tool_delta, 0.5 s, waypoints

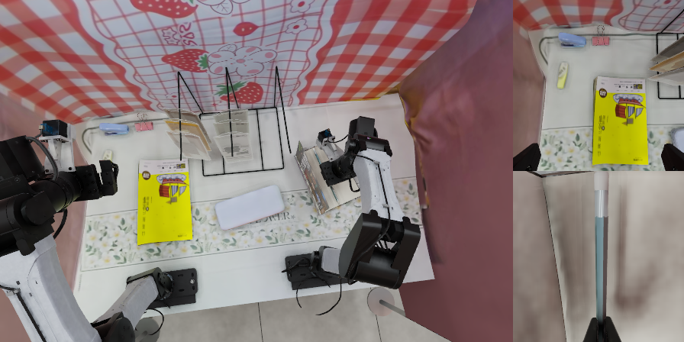R 214 851 178, -18 98 -2, 92 18 35, 6. L -343 598 134, -5 87 48, 100 0 10, 95. Camera 910, 0 98 22, 100 0 0

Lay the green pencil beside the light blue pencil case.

R501498491500502499496
